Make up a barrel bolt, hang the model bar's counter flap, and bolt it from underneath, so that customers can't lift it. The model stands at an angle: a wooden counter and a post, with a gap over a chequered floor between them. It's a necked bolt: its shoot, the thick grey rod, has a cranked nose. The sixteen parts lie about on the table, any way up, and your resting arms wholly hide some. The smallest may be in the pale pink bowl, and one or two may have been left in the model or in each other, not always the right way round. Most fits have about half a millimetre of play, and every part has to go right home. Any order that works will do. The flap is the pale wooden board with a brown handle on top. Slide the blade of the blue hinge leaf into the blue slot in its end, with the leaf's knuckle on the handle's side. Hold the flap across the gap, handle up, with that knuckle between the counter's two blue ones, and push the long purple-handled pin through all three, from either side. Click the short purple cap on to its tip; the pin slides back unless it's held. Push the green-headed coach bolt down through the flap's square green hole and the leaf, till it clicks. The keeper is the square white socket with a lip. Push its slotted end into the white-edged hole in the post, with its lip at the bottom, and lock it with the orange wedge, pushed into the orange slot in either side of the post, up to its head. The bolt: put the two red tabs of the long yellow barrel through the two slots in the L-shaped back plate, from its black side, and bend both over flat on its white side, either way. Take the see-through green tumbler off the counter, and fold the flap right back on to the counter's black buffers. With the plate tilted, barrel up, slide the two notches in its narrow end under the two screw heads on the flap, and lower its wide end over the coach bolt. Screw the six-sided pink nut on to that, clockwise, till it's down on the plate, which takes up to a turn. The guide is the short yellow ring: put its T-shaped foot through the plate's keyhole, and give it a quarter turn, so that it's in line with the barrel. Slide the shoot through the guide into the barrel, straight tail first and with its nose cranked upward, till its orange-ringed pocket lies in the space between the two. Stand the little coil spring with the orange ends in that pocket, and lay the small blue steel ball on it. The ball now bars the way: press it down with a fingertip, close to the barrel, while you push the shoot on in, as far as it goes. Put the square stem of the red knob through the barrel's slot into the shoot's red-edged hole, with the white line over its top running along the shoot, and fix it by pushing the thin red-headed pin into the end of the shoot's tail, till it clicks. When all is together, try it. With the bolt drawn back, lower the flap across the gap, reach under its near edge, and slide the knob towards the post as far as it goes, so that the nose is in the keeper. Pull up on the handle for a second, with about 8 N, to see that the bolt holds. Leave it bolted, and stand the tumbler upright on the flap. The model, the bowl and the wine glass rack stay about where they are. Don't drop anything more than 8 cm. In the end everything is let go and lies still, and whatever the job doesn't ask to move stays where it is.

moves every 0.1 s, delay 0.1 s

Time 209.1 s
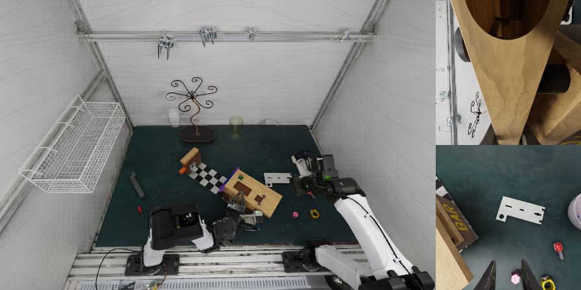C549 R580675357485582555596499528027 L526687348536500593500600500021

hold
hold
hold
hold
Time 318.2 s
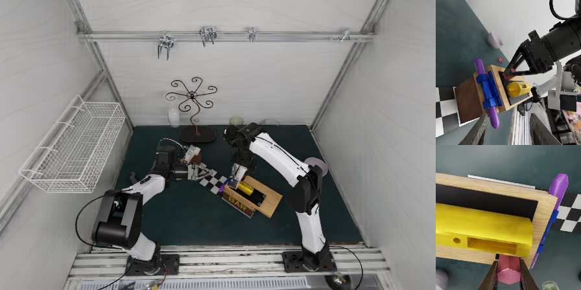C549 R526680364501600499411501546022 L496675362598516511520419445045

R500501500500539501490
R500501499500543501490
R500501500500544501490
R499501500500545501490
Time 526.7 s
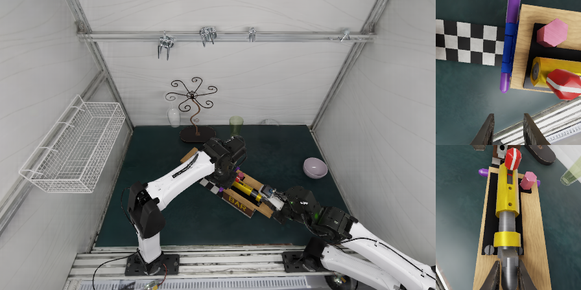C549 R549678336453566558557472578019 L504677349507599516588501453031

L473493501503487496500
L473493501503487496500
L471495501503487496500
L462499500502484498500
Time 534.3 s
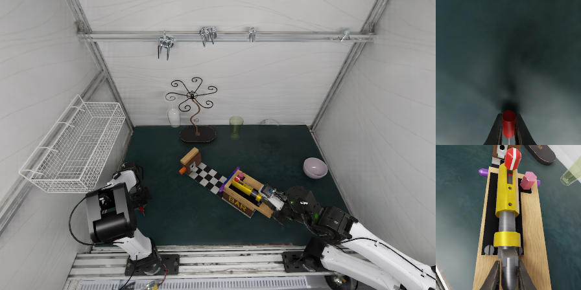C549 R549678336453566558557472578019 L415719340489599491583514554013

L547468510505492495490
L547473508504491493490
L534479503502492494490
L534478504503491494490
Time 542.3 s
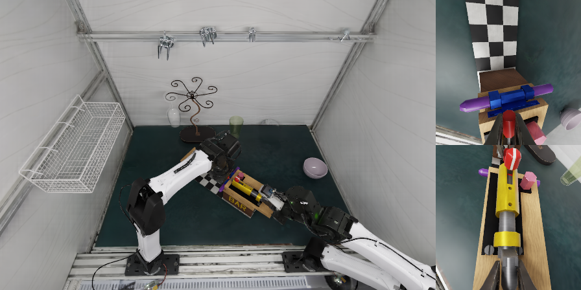C549 R549678336453566558557472578019 L510682362518595525554469578013

L505498499
L504499499
L504499499
L503499499
L503499499
L503499499
L503499499
L503500499
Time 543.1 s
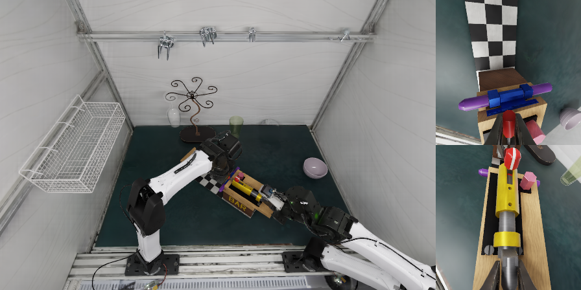C549 R549678336453566558557472577019 L511682362518595526554469578013

L503500500
L502500500
L502500500
L502500500
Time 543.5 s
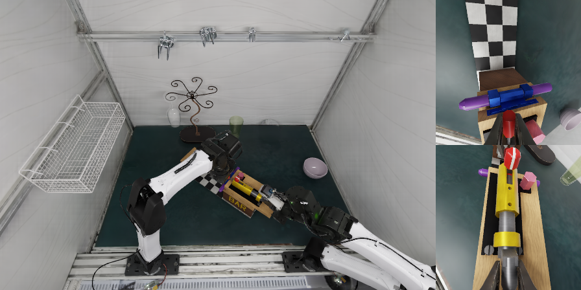C549 R549678336453566558557472577019 L511681362517595526554469578013

L502500500
L502500500
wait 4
L502501499
L503502499
L504502498
L505502497
L506501496
L505501497
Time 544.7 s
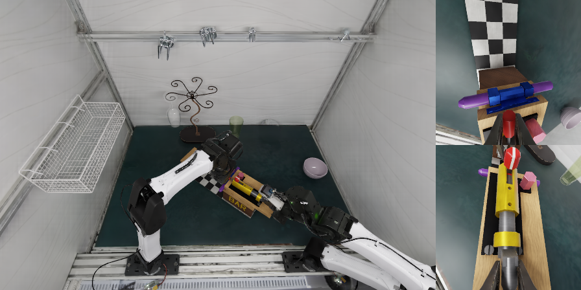C549 R549678336453566558557472577019 L512682361518595525555469578013

L503501499
hold
hold
L498501501
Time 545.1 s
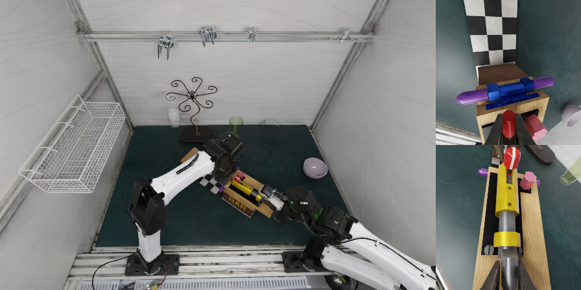C549 R549678336453566558557472577019 L513682360519595524555469578013

L498501501
L498501501
L498501502
L498501502
L498501502
L499501501
hold
L501501500
L502501499
L504501498
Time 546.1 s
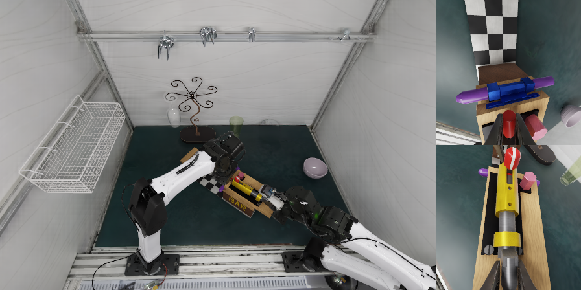C549 R549678336453566558557472577019 L513682360519595524554469578013

L504501497
R499500500 L505501497
R498500500 L505501497
R498500501 L505501497
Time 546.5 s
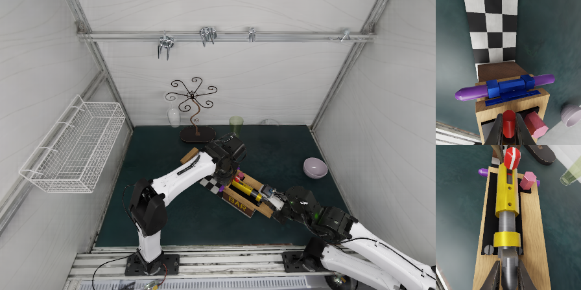C549 R549678336453566558557472577019 L515682359519595525554469578013

R498500502 L504501497
R497500502 L504501497
R497500503 L504501497
R497500502 L504501498
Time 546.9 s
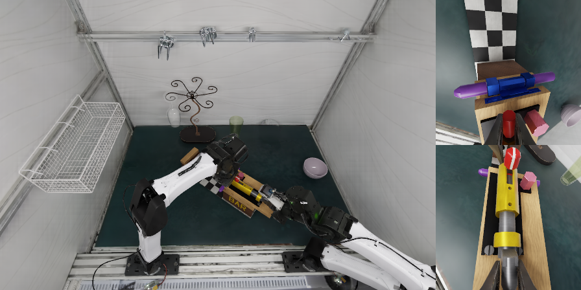C549 R549678336453567558557472578019 L515682358518595526554469578013

R497500502 L504501497
R498500502 L505501497
R498500502 L504501497
R498500502 L505501497
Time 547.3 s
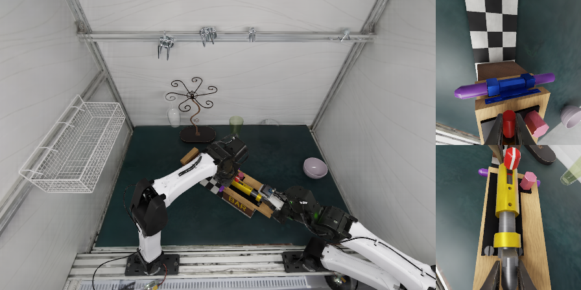C549 R549678336453567558557472578019 L515682358517595526554469578013

R498500502 L505501497
R498500502 L505501497
R498500502 L505500497
R498500502 L505501497
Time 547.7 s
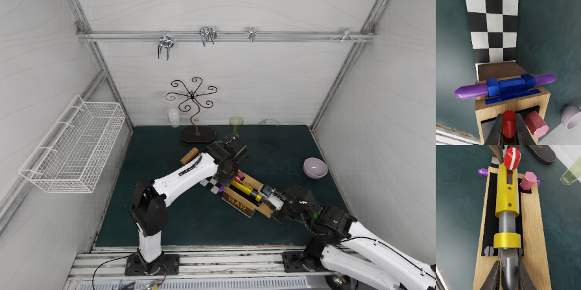C549 R549678336454567558557472577019 L515682358516595526554469578013

R498500502 L505501497
R498500502 L504500497
R498500502 L504500498
R498500502 L504501498
R498500502 L504500498
R498500502 L504500498
R498500502 L504500498
R498500502 L504500498
R498500502 L504500498
R498500502 L504500498
R498500502 L504500498
R498500502 L505500497499502497490
R498500502 L507500496499502497490
R497500502 L508500494499503496490
R497500503 L509500493499503495490
R497500503 L511500492498503494490
R496500503 L512500491498504494490
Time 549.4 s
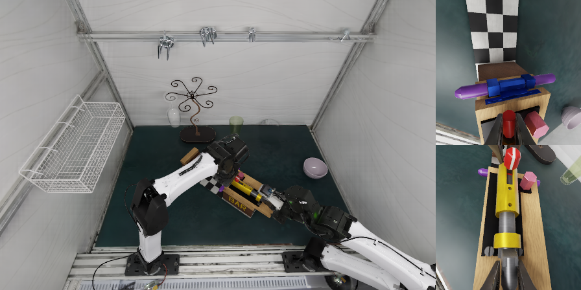C549 R549678336454567558557472577019 L515682359516595526554469578013

R496500503 L512500491498504494490
R496500503 L512500491498504494490
R497500503 L512500491498504494490
R497500503 L512500491498504494490
R496500503 L512500491498504494490
R496500503 L512500491498504494490
R496500503 L512500491498504494490
R496500503 L512500491498504494490
R496500503 L512500491498504494490
R496500503 L511500491498504494490
R496500503 L512500491498504494490
R496500503 L512500491498504494490
R496500503 L511500491498504494490
R496500503 L511500491498504494490
R496500503 L511500491498504494490
R496500503 L511500491498504494490
R496500503 L511500491498504494490
R496500503 L511500491498504494490
R496500503 L512500491498504494490
R497500503 L509500493498503494490
R498500503 L506500495499502495490
R499500502 L504500497499502496490
L503500498499502496490
R499500501 L501500500499502497490
R500500500 L499500501499501497490
L498500502
L497500503
L495501504500500498490
L494501505
L494501505
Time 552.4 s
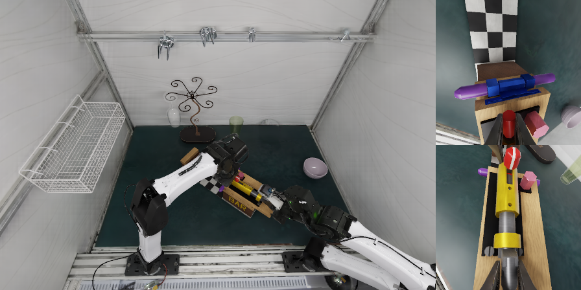C549 R549678336454567558557472577018 L515682359517595526554469578013

L494501505
L494501505
L494501504
L494500504
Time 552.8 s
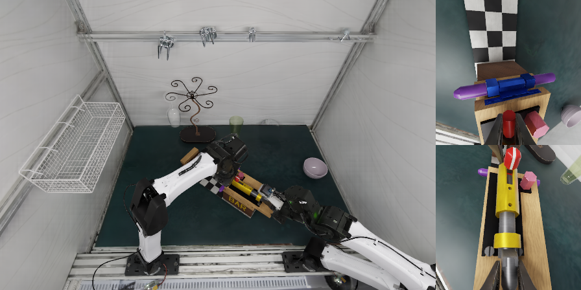C549 R549678336454567558557472577018 L515682359519595525554469578013

L494500504
L494500504
L494500504
L494499503
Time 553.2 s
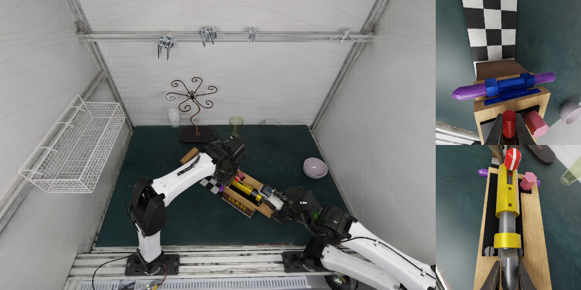C549 R549678336453567558557472577018 L515682359521595525554468578013

L495499503
L495500503
L495500503
L496500502
L497499501
L497499501
L497500501
L497500501
L497500501
L497500501
L497500500
L497500500
L498500500
L497500501
L497500501
L496500501
L495500502
L495500503501499502490
